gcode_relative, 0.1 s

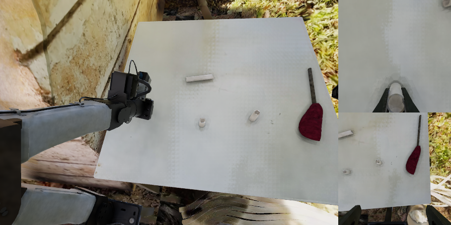R 272 -279 300, 45 -1 -89, -2 -100 0, 92. L 360 186 34, 59 -8 -80, -12 -99 1, 18. Camera 58 3 553, 47 16 -87, 18 -98 -8

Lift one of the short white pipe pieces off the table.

T2 G91 G1 X-0.7 Y-3.6 Z-0.1 A0.0 B0.2 C-0.8 S3.5
